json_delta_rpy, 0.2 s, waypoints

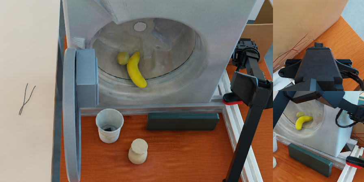R 464 -180 53, 40 -27 -88, -58 -82 -1, 18. Camera -207 247 842, 58 -10 -81, -6 -99 9

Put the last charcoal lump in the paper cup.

{"arm": {"position": {"x": -1.3, "y": 1.7, "z": 1.2}, "rotation": {"roll": 0.7, "pitch": 0.6, "yaw": 0.4}, "grip": 0.05}}
